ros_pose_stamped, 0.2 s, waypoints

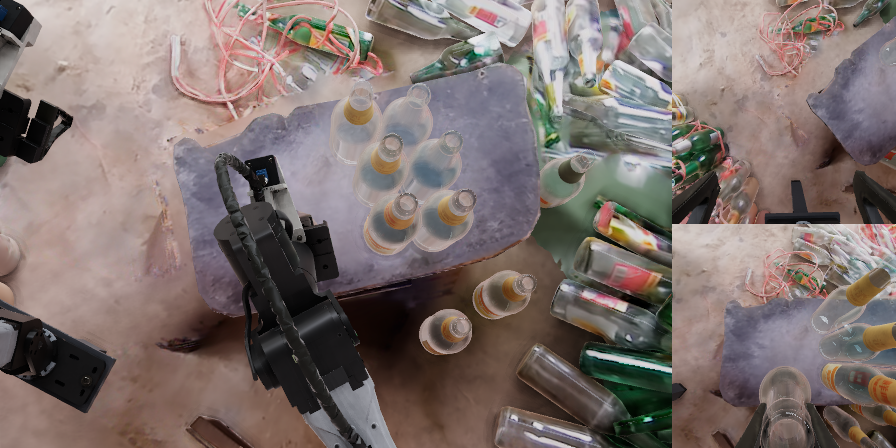R 290 37 275, 52 36 -78, 62 -78 5, 28. L 278 350 314, 45 -1 -89, -2 -100 0, 93. Camera 168 -89 1078, 18 9 -98, 45 -90 0
right_pose: {position: {x: 0.2896, y: 0.0372, z: 0.2751}, orientation: {x: -0.886, y: -0.320, z: -0.323, w: 0.086}}
right_gripper: {position: 0.0277}
left_pose: {position: {x: 0.2778, y: 0.3502, z: 0.3135}, orientation: {x: 0.973, y: -0.007, z: 0.232, w: 0.004}}
left_gripper: {position: 0.0932}

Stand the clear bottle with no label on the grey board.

right_pose: {position: {x: 0.2912, y: 0.1069, z: 0.2746}, orientation: {x: -0.828, y: -0.421, z: -0.330, w: 0.167}}
right_gripper: {position: 0.0000}
